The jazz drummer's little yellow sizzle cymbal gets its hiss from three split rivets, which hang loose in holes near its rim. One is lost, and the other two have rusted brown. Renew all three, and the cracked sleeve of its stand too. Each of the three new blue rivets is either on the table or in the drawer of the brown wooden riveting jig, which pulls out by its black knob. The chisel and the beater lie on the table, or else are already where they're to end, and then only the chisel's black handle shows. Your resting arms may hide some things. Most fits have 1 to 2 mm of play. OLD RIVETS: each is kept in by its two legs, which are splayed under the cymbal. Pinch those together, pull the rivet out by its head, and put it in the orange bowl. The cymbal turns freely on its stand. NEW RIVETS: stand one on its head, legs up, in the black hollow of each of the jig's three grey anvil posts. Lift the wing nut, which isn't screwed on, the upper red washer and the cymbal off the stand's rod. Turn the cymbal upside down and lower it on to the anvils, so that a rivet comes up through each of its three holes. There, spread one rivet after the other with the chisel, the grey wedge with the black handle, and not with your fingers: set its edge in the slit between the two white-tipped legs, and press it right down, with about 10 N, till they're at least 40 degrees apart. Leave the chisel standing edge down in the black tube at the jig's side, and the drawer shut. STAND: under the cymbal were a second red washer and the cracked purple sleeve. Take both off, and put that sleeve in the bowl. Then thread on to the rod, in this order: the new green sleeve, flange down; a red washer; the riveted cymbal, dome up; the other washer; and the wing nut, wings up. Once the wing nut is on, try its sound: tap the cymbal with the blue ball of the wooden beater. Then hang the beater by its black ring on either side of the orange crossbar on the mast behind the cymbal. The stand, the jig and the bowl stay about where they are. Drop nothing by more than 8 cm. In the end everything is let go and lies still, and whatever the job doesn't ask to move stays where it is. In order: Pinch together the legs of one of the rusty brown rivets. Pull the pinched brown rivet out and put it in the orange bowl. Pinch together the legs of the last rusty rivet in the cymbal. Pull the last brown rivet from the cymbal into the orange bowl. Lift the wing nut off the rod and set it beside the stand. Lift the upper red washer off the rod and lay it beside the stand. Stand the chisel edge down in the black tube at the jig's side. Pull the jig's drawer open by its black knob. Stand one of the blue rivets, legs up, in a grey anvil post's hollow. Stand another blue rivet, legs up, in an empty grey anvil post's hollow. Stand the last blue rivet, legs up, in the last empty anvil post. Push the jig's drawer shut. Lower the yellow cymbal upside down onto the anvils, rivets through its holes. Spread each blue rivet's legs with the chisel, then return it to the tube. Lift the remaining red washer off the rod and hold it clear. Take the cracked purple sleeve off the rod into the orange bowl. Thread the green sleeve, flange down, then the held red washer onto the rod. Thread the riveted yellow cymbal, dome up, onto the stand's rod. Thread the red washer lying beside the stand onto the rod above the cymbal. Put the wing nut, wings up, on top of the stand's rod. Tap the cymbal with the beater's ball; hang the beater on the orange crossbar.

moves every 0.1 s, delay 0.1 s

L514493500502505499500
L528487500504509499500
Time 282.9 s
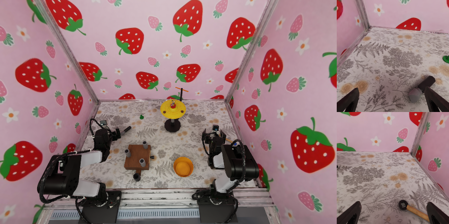C550 R573698375521522595598490481095 L401699378479541589597502523095

L528485499505509499500
L534483498506511498491
L535485497506512498491
L539484497507513498495
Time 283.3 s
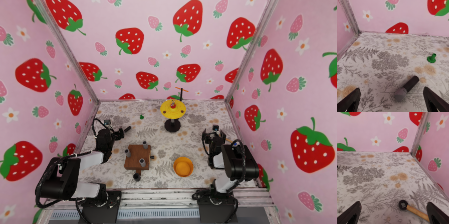C550 R573698375521522595598490481095 L410695378488538592599500513089

L543482498508514497489
L543479499510514497489
L541478499510514497495
L542478499511514497490
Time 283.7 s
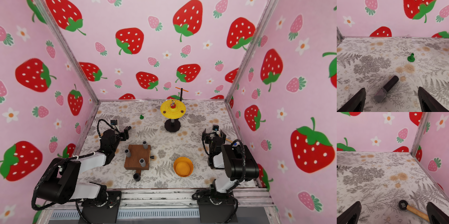C550 R573698375521522595598490481095 L425691377505532595600498496076

L544480499511515497490
L543482500510514497494
L543486500510515497489
L544486500511515497490
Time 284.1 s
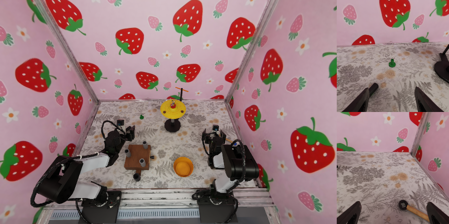C550 R573698375521522595598490481095 L439688376520526595598496481061

L543483501511515497495
L545481501512515497489
L547479502514516497489
L545478504514515497495
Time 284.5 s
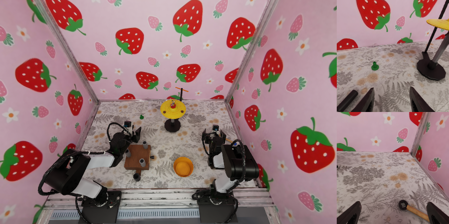C550 R573698375521522595598490481095 L452688375535520592594495466046

L545480503514515496496
L542479503514514496500
L540480502513513496500
L533481501512511496500
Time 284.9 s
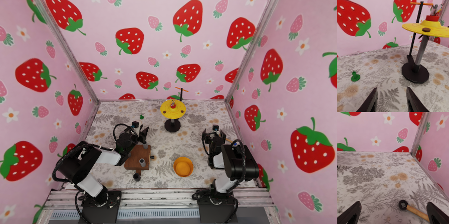C550 R573698375521522595598490481095 L463688376546514588589496454042

L527482501511509496500
L523485501510508497500
L520488501509507498500
L517488501508506498500
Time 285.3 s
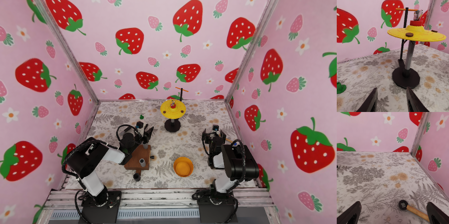C550 R573698375521522595598490481095 L471687376554508584584497446042

L516489501507506498500
L515489501507505498500
L515490501506505498500
L514492500506505499500
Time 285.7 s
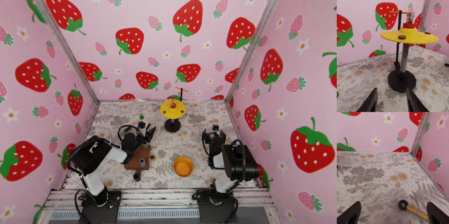C550 R573698375521522595598490481095 L474687376558505581582497442042

L512492500506504499500
L509492501505503499500
L507492501505502499500
L505491501504501499500
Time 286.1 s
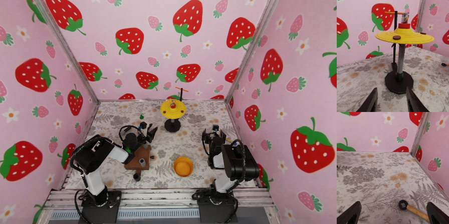C550 R573698375521522595598490481095 L477687376560503580580498440042

L505492501504501499500
L504493501504501499500
L504493501504501499500
L503494501503501500500
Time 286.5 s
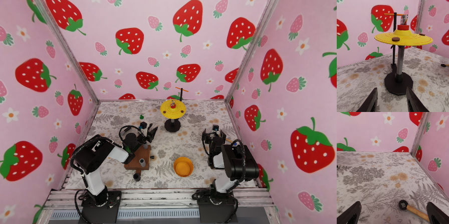C550 R573698375521522595598490481095 L477686376560502580580498440042

L502496501
L501497500
hold
hold
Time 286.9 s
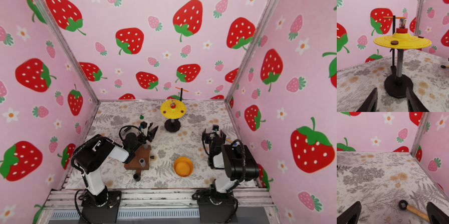C550 R573698375521522595598490481095 L478685376561501579579500439042

hold
L506486508502502498500
L512472515503504497500
L519476526505507495500
L520490529504509495500
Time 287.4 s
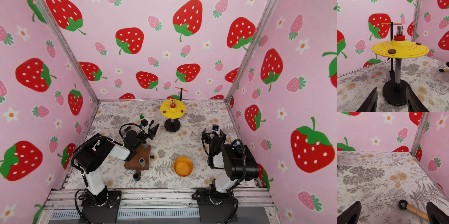C550 R573698375521522595598490481095 L482677380564493576577501436042

L514507524501508498500
L513518519498506500500
L513511515498504499500
L510503512499502498500
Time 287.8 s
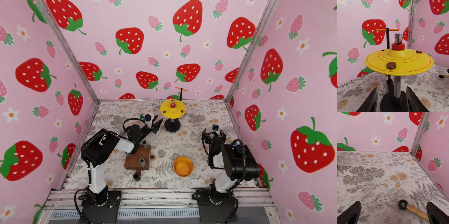C550 R573698375521522595598490481095 L488678387569490572572502431042

L509503511
L508506509497501499500
L509507511497500499500
L506509508496500500500
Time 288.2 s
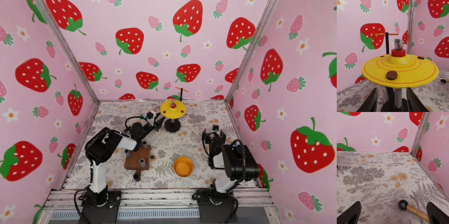C550 R573698375521522595598490481095 L490677391569487571572503431042

L505509507495500500500
L505508507495500500500
L507508509496500500500
L508509509495500500500
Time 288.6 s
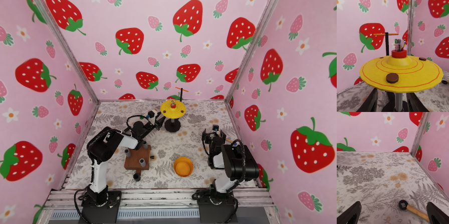C550 R573698375521522595598490481095 L491676392569487571572503430042

L507510508495500500500
L504509506495499500500
L502509504496499500500
L501509503496499500500
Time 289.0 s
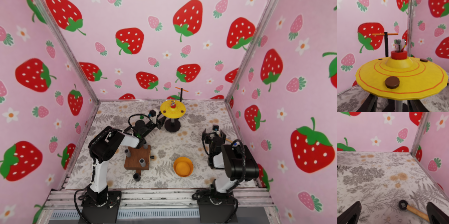C550 R573698375521522595598490481095 L493677394570487571571502430042

L501509503496499500500
L500508503496499500460
L500508503496499500460
L500507503496499500479
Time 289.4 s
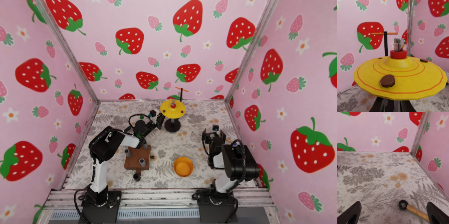C550 R573698375521522595598490481095 L493677394570488571571502430008

L500505502497499499492
L500503502498499499492
L499501501499500500492
hold
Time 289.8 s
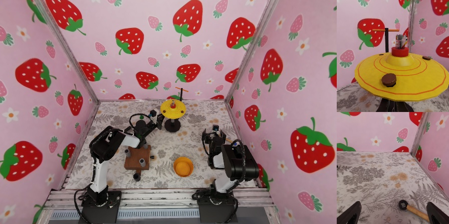C550 R573698375521522595598490481095 L494679394569490571572499430008

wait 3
L500499500500500500522
L500499500500500500522
L500499500500500500518
hold
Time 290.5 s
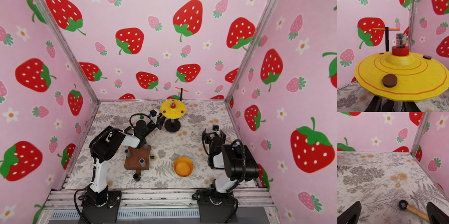C550 R573698375521522595598490481095 L494679394569491572572499430029

hold
L500498499
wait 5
L489499490
L478500480
L472495471498502504500
L471484469496504507500
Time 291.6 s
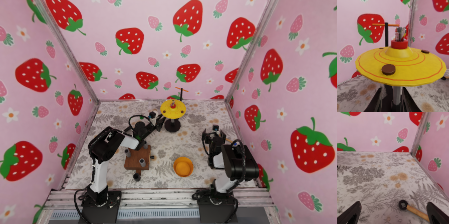C550 R573698375521522595598490481095 L490683389570496572572498430029

L478472476494507511500
L485476480490509516500
L494491489485511521500
L501505497481512524500
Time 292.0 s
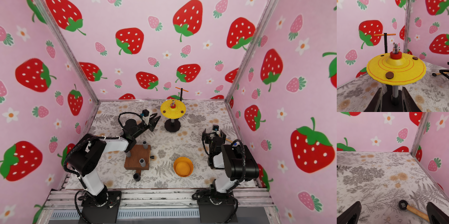C550 R573698375521522595598490481095 L483667383574502567567502426029

L508510507479512525500
L512512511478512526500
L511515509481510522500
L508524506483508518500
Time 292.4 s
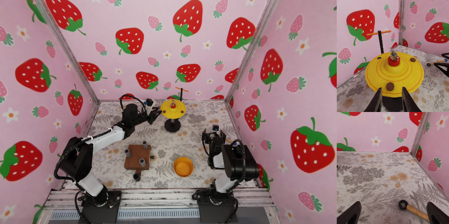C550 R573698375521522595598490481095 L487659388577521560560504420029

L503538501484506515500
L502537501486504513500
L502525502490504510500
L503512504493504507500
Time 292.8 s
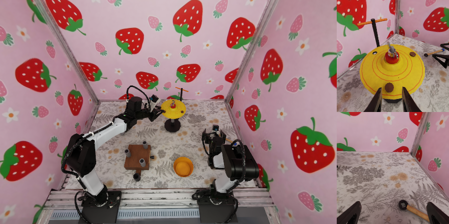C550 R573698375521522595598490481095 L490664390576539552556501417029

L504507505495504506500
L504508505495503505500
L502512503496503504500
L501514500496502504500
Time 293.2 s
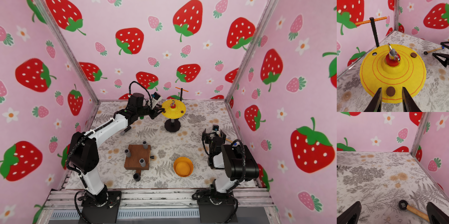C550 R573698375521522595598490481095 L491662392576542550555501416029

L500514499497502503500
L501511500498502502500
L501509501
L501509501
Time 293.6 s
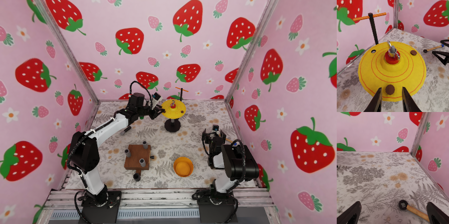C550 R573698375521522595598490481095 L491664392575544549555500416029

L501508501
L500504501
hold
L499498501
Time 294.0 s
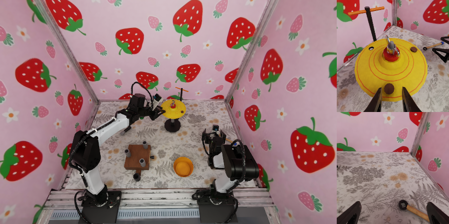C550 R573698375521522595598490481095 L491666392575546547553500415029

L499497501
hold
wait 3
L504503505
L507506508501500499500
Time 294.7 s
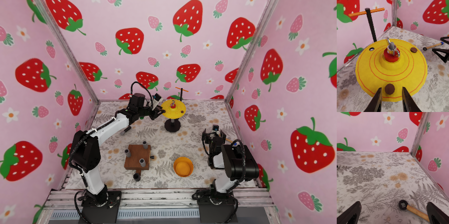C550 R573698375521522595598490481095 L491666392576545547553500415029

L509509511
L508509508502500499500
L506507505
L505503502502500498500
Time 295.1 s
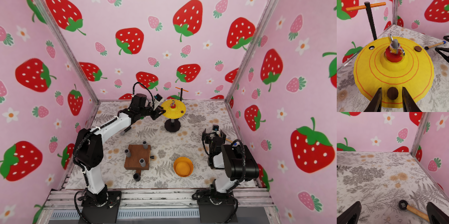C550 R573698375521522595598490481095 L492669394575546547553499415029

L504505500
L503510499
L502515498499500500500
L502517497
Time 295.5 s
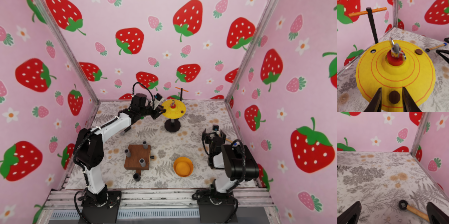C550 R573698375521522595598490481095 L493668395576544548553501415029

L502516497
L502514497
L502512497
L502512497
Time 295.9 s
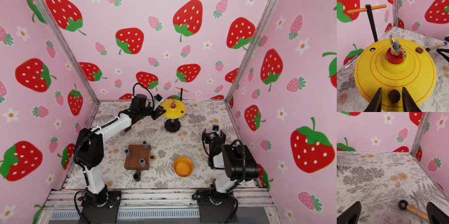C550 R573698375521522595598490481095 L493669395576544548553501415029

L502512497498500501495
L502510498498500501495
L502506499499500500495
L500503499499499500495
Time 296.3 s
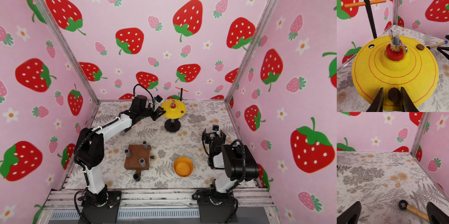C550 R573698375521522595598490481095 L493672395576545547553500415024

L500500499500499500495
L500500499499499500495
L500499499499499500495
L500499500499500500495
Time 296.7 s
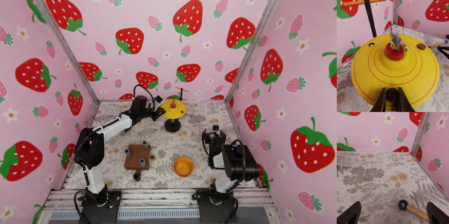C550 R573698375521522595598490481095 L493673395576545547553500415018

L500499500500500500495
L500499500500500500495
L500499500500500500495
L500499500500500500508
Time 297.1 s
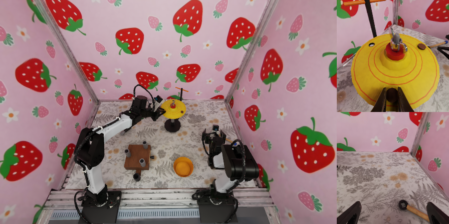C550 R573698375521522595598490481095 L493673395576545548553500415017

hold
hold
hold
L494502509496500500506
L490504517492500500500
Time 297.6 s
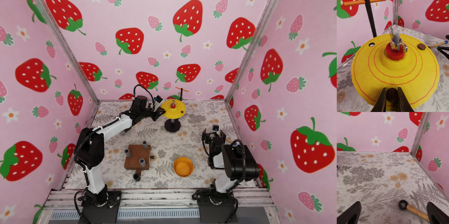C550 R573698375521522595598490481095 L493673395576545547553499415017

L492503516492501500500
L491496512494500500500
L495488503496501500500
L497477501498501499500
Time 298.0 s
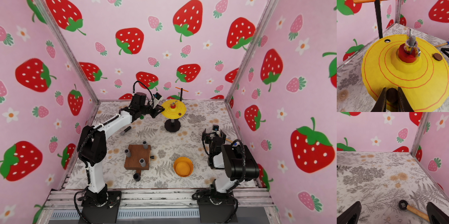C550 R573698375521522595598490481095 L491672399575548546554496416017

L498468503501501498500
L498474503502501498500
L497483502
L497490501
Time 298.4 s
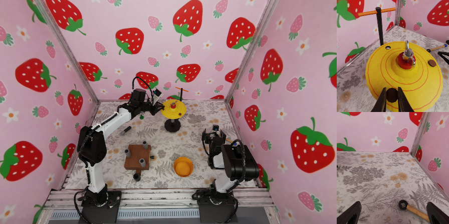C550 R573698375521522595598490481095 L491666400575548546554496416017

L498491501
L498490501
L498490502
L498490502
